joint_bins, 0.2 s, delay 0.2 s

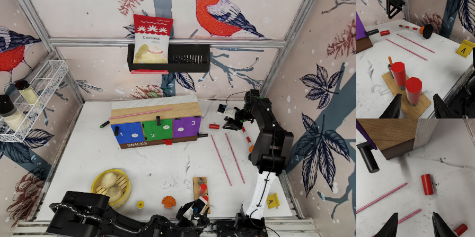R joints -9 121 106 -60 -30 -78, 469 -299 128, 28 46 -84, 94 -33 13, 44. L joints -99 103 49 21 -53 -27, 68 -134 129, 72 -61 -33, -65 -76 0, 41. Camera -116 -31 883, 63 -2 -77, -1 -100 2

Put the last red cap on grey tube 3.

128 154 162 119 129 112 126 128 128 129 128 128 128 118
